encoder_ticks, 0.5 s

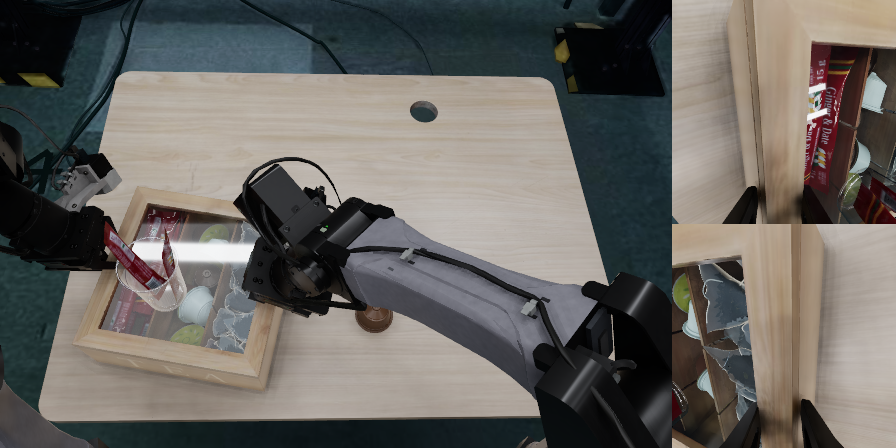R joints 46 96 65 -37 -7 59, 248 58 87, 17 35 -92, -19 -91 -38, 30. L joints 20 103 73 -69 25 32, 289 268 85, -1 -43 -90, -16 -89 43, 31. Camera 2 1 727, 47 -4 -88, -2 -100 3
2568,3140,2791,1631,1973,2724,30,2280,3224,2884,1259,2329,2410,31

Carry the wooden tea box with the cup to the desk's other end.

2570,3122,2827,1600,1978,2724,19,2285,3204,2920,1220,2329,2410,20
